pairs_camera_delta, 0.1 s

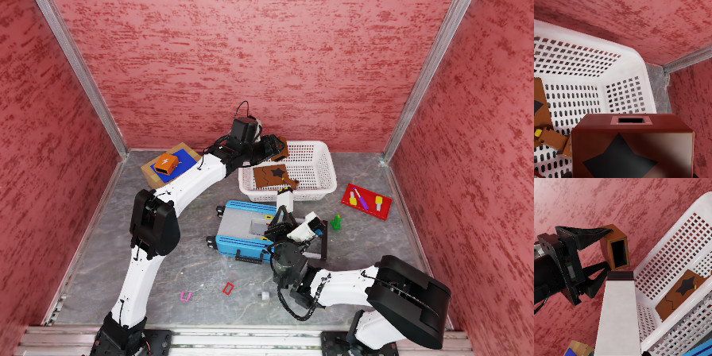R 51 97 787, 5 -77 63, 62 52 59, 20. L 27 -98 930, 62 -15 77, 70 -33 -63, 57. Camera 882, 1 -64 -77

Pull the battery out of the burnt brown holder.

R: position x=+0 y=+0 z=+0 grip=-11 | L: position x=+2 y=-11 z=+23 rotation rx=+6.0 ry=-1.0 rz=-4.2 grip=-11
